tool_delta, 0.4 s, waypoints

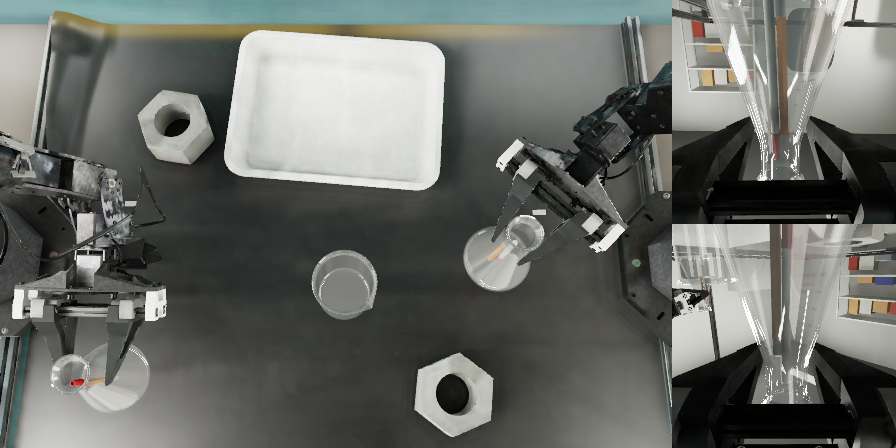R 192 671 157, -68 25 -69, 71 -1 -70, 33. L -277 679 18, -2 24 -97, 100 2 -1, 40. Camera 813, -1 96 26, 100 1 0

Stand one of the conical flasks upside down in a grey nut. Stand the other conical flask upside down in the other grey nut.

R500495499499505499467 L499502499500500501460
